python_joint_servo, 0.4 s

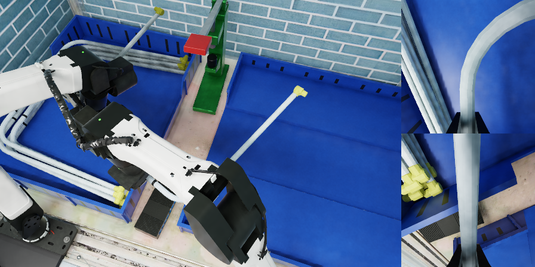R joints 68 120 111 -81 10 2, 177 60 133, 14 -7 -99, 90 -40 16, 13. L joints -24 96 76 -79 -19 -90, 261 249 133, -1 36 -93, 90 -40 -17, 13. Camera -63 -160 800, 50 17 -85, 29 -96 -1
right.servo_j([1.193, 2.102, 1.934, -1.411, 0.178, 0.040])
right.gripper.move(0.013)
left.servo_j([-0.412, 1.684, 1.330, -1.384, -0.336, -1.576])
left.gripper.move(0.013)

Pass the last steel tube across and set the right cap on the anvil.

right.servo_j([1.188, 2.093, 1.930, -1.413, 0.170, 0.037])
right.gripper.move(0.045)
left.servo_j([-0.411, 1.681, 1.329, -1.386, -0.327, -1.582])
left.gripper.move(0.000)
